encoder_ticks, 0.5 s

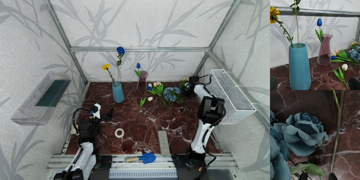R joints -11 123 99 -45 -2 2, 490 -397 82, 35 -3 -94, -21 -98 -4, 26. L joints 7 48 7 49 33 -4, 289 243 240, 88 -46 11, -46 -89 0, 95. Camera -104 56 882, 64 -1 -77, -1 -100 0
1921,3447,3173,1538,2024,2066,26,2133,2595,2127,2601,2429,1999,95

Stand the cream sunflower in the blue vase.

1894,3566,3371,1394,2072,2065,25,2133,2595,2127,2601,2429,1999,95
